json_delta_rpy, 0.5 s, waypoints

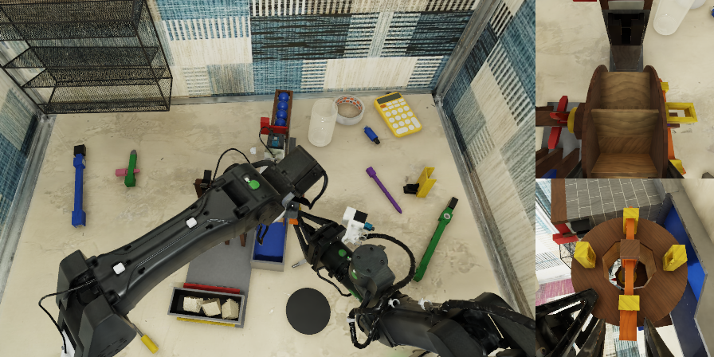R 306 -121 128, 80 58 -14, -21 5 -98, 34. L 353 -67 164, 52 -7 -85, -16 -99 -1, 58. Camera 19 -46 827, 49 -2 -87, -5 -100 -1

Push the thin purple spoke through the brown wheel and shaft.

{"right": {"position": {"x": -26.9, "y": -21.4, "z": 5.3}, "rotation": {"roll": -0.4, "pitch": 0.3, "yaw": -0.2}, "grip": 0.37}, "left": {"position": {"x": 4.3, "y": -2.2, "z": 2.0}, "rotation": {"roll": -1.2, "pitch": -2.3, "yaw": 0.2}, "grip": 0.18}}
